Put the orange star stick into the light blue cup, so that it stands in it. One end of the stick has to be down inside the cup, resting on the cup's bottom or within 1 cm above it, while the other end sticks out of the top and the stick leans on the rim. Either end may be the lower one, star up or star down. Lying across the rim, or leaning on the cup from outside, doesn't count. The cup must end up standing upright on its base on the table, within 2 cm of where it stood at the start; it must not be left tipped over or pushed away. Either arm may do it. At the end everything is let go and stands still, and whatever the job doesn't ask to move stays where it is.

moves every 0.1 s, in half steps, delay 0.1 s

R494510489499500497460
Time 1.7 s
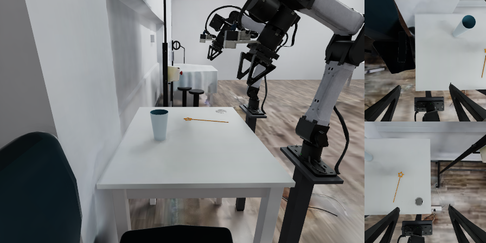C520 R539523573450586493490502600092 L548523407455589503497495600092

R490522478500502496460
R479546455498506490468
R470564442500510487486
R461588427498516481494
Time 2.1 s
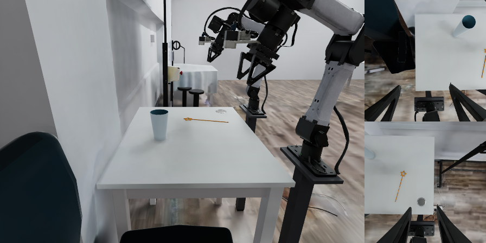C520 R537527567453588491487503599042 L548523407455589503497495600092

R457604418499520478500
R456614415498524475500
R456618415498528475500
R458620419499528473500
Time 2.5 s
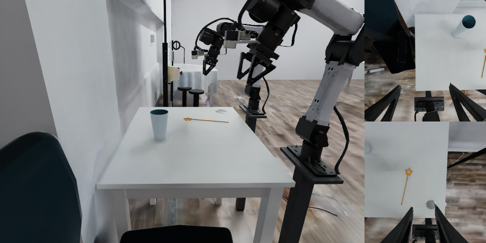C520 R529544550465593491490506599039 L548523407455589503497495600092

R460622420499528473500
R463626423499528473500
R464630426497526472500
R468618436497524474500
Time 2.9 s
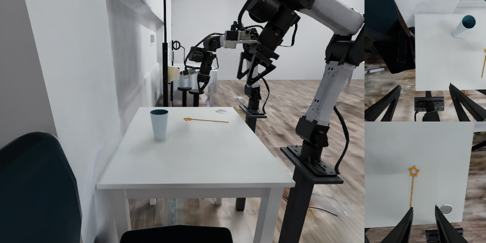C520 R522567536481598494501506600039 L548523407455589503497495600092

R468602441495522478500
R466570449493518486500
R468554454493516490500
R474534466494512495500
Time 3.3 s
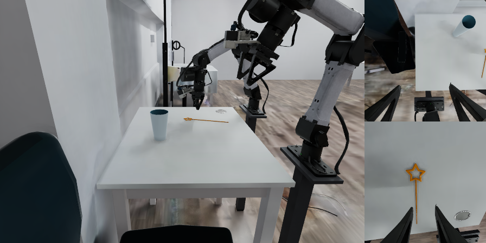C520 R519586529497600497511504599039 L548523407455589503497495600092

R478524472493508497500
R482508478493506501500
R482500483494504504500
R484496486496502505500
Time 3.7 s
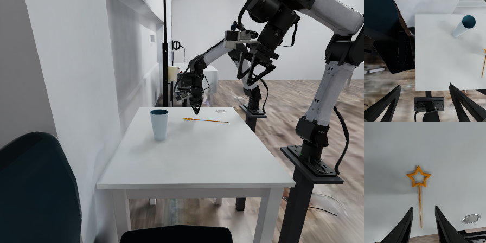C520 R518591527501600495515504599039 L548523407455589503497495600092

R484496488496502505500
R484496488496502505500
R484496488496500505500
R489496490
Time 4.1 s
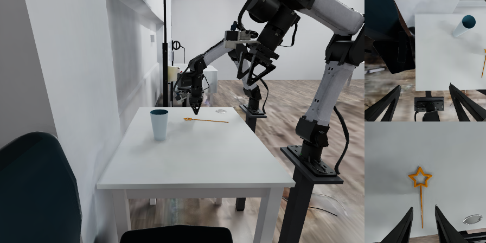C520 R517591526500600494516506599039 L548523407455589503497495600092

R494498495
R497500496
hold
hold
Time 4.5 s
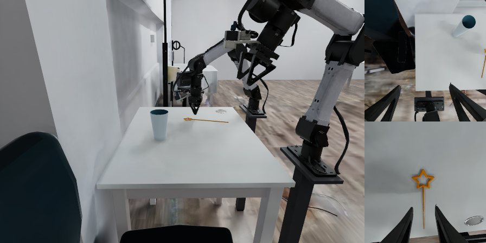C520 R516590525499600493516507598039 L548523407455589503497495600092

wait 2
R501510498
R503520495
R506534496
R515546500
R523550508503502493500
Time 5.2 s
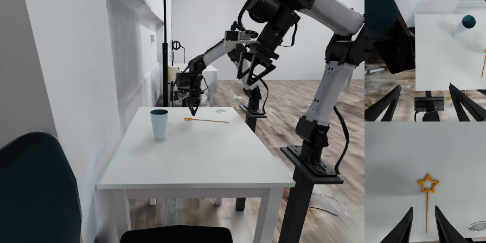C520 R514592523495600492515509598039 L548523407455589503497495600092

R526550510504502491500
R524542511504502491500
R524536511503502493500
R524530511503500493500
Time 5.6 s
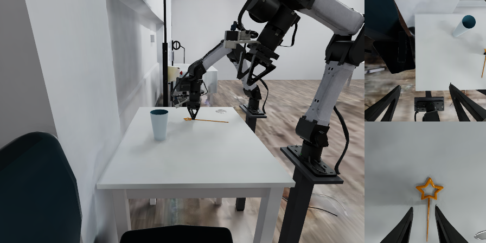C520 R514597523496600492516509598039 L548523407455589503497495600092

R524526511503500493500
R522522510503500493500
R524520511504500491500
R524518511504500491500
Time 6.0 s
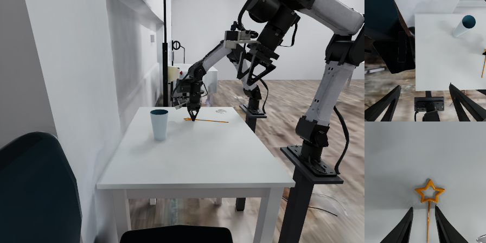C520 R514599523496600492516509598039 L548523407455589503497495600092

R522516510503500493500
R522514510503500493500
R522514510503500493500
R520512509503500495500
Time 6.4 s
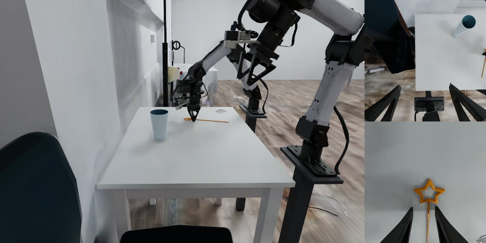C520 R514600523496600492516509598039 L548523407455589503497495600092

R518512508503500495500
R518512508503500493461
R518512508503500493461
R516512503500500496486
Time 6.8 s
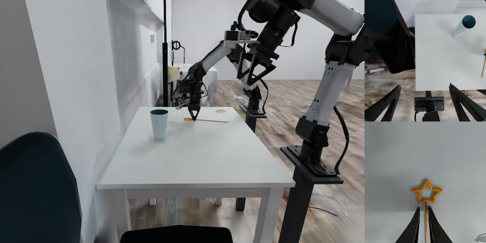C520 R515600524497600493516507598009 L548523407455589503497495600092

R515512505
R515510507
R513510506503500495500
R512496503
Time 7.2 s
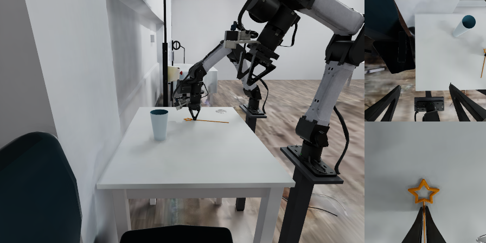C520 R515600524496600492516508598003 L548523407455589503497495600092

R510480502503498499497
R501446489499494511497
R492414479497488521497
R478368461491482538497
R463332452488476554497
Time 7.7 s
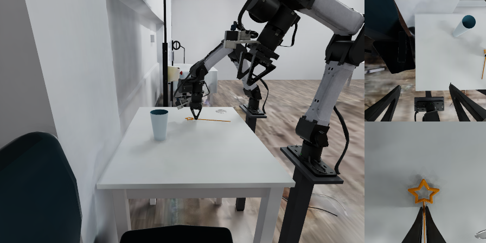C520 R517596521495600491513509599003 L548523407455589503497495600092

R456318447486472562497
R454316443487472565497
R448318441489472566497
R445316439489472566497
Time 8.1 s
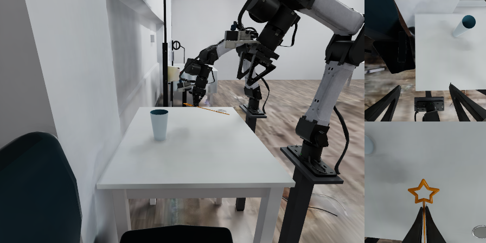C520 R514573511473594481496518598003 L548523407455589503497495600092

R442312435488472567497
R442310435490472568497
R441312433489472570497
R442314431489474570497
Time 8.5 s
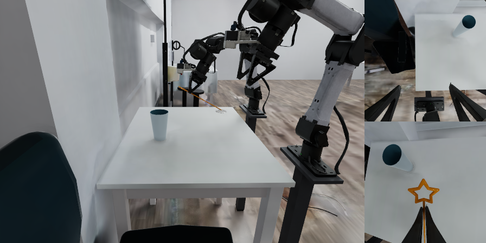C520 R507552498450581468475522594003 L548523407455589503497495600092

R438320429490474568497
R433326427490474568497
R423350420491474566497
R415384416495474562497
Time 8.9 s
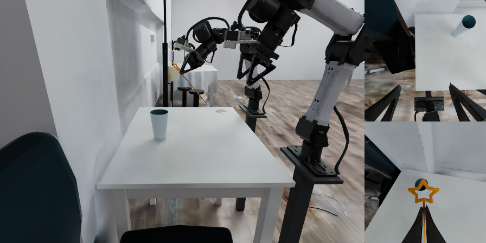C520 R498526484431555452455519587003 L548523407455589503497495600092

R410414409497472558497
R405424405495472557497
R414444414496474551497
R422458426497476545497
